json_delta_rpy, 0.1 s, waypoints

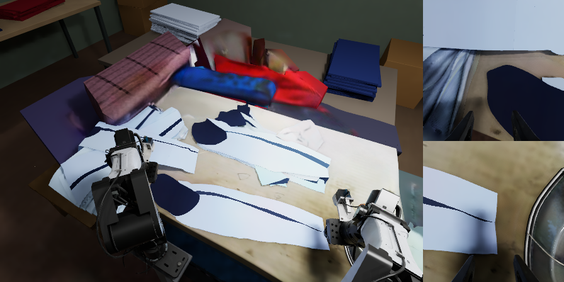R 286 -232 69, 32 17 -93, 40 -92 -3, 45. L 180 382 72, 39 15 -91, 36 -93 1, 45. Camera -157 -62 775, 61 34 -72, 49 -87 0

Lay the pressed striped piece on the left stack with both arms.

{"right": {"position": {"x": 11.8, "y": 9.7, "z": 1.8}, "rotation": {"roll": 0.0, "pitch": -3.2, "yaw": -1.0}, "grip": 0.47}, "left": {"position": {"x": 0.5, "y": -0.7, "z": 0.4}, "rotation": {"roll": 0.0, "pitch": 0.3, "yaw": -0.4}}}
